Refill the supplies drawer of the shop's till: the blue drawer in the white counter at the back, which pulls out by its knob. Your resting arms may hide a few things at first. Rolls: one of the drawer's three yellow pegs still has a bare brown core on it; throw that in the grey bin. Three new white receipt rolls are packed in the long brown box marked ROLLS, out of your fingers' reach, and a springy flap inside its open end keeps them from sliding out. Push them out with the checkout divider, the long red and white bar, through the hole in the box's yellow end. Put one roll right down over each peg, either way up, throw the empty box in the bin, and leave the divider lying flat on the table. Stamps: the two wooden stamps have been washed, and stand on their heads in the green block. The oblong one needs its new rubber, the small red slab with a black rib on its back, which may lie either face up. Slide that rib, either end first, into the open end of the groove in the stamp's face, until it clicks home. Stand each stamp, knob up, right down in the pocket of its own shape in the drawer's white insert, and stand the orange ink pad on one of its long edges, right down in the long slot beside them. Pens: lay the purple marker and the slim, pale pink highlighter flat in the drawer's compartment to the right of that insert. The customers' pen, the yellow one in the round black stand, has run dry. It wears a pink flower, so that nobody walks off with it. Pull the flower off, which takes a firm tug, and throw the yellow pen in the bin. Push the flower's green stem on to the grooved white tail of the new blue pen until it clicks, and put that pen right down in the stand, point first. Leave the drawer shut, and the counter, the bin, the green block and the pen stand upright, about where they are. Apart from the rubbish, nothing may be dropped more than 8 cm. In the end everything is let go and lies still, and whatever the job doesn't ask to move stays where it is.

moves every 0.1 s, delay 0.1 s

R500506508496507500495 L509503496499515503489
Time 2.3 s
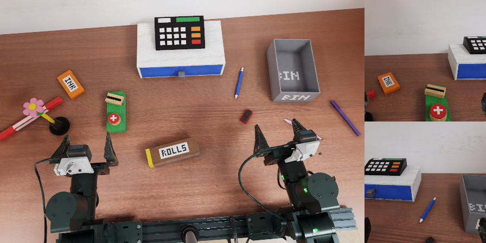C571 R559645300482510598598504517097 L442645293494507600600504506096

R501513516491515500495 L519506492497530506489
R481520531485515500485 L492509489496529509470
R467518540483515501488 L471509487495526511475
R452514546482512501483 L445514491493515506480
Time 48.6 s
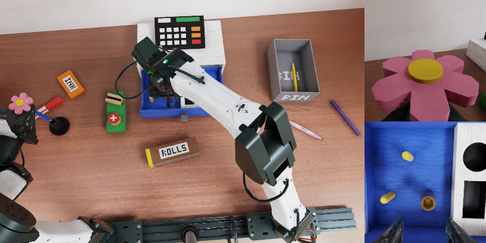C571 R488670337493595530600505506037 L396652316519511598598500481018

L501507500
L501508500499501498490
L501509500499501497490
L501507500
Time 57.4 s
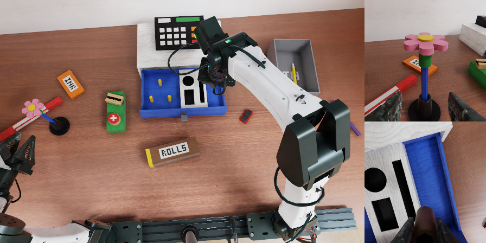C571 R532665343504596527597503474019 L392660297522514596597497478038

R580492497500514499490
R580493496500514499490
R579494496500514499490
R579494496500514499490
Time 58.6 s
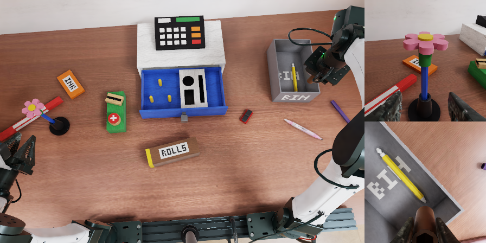C571 R606667347519596521571502430019 L393661297522514596598497478038

R498520493497499501490
R496517489495500501490
R497513490496500501490
R496512491496500501490
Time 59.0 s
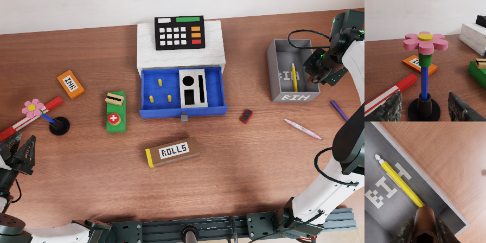C571 R606670347518596522571502430019 L393661297522514596598497478038

R496511491496500501490
R496511491496500501490
R497509492497500501490
R497506495
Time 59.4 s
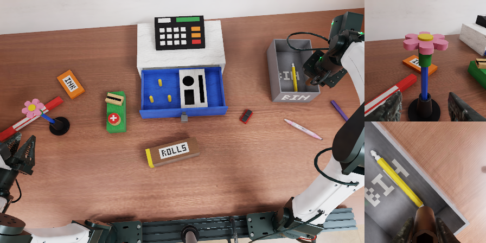C571 R606672345518596520571501430019 L393661297522514596598497478038

R498502498
hold
hold
R500500500500500500514
hold
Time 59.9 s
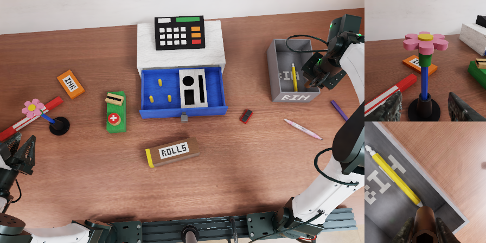C571 R606672345518597519571501430020 L393661297522514596598497478038

R500499500500500500512
hold
R497492500
R494484499500499500500
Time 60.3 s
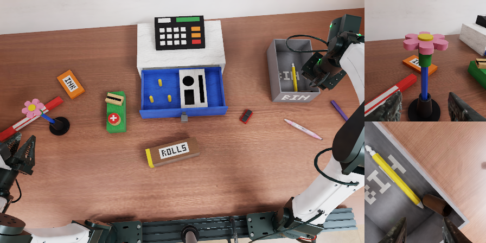C571 R606673345518597519571501430032 L393661297522514596598497478038

R474484490502499501509
R455482486505499502509
R437485476506498503510
R432487473507498503506
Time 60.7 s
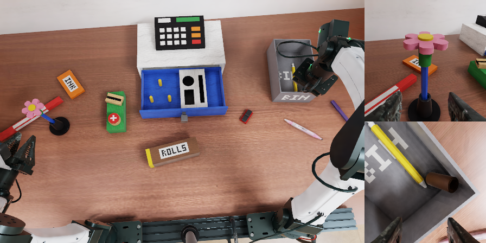C571 R593673338515598516574500433043 L393661297522514596598497478038

R432494470507499504500
R433501469505499504500
R434506469505499504500
R434509470505498504500
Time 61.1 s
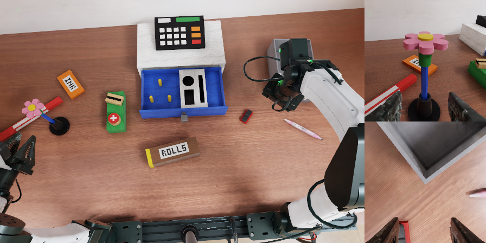C571 R572676328510598519578504438045 L393661297522514596598497478038

R448506476504497503500
R461503482503497502500
R480496493504499501500
R493492499504501501500
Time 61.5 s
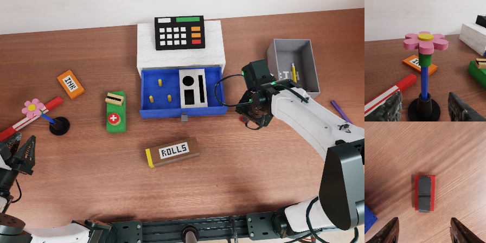C571 R553682319506598519583505444045 L393661297522514596598497478038

R499489504505502501500
R500488505505502501500
R500489504505502500500
R500489504505501500500
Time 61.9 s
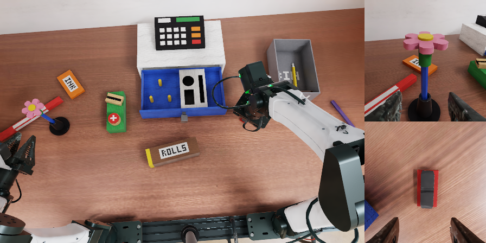C571 R553681319506598520582506443045 L393661297522514596598497478038

R500491503504501500500
R501495502
hold
hold
